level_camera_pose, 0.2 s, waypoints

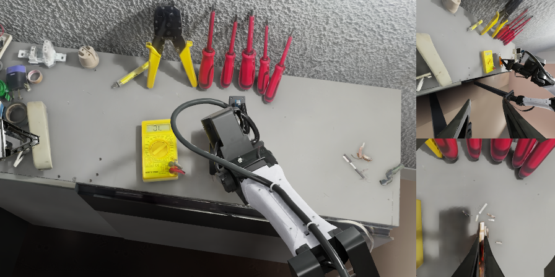R 52 995 318, 0 89 45, 100 0 0, 7. L -312 829 281, 70 67 24, 70 -71 -8, 50. Camera 1023, 0 94 33, 100 0 0
R513749330500589545600500500007 L422707320570567524570429492050

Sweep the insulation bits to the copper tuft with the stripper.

R525751328501591541600498504000
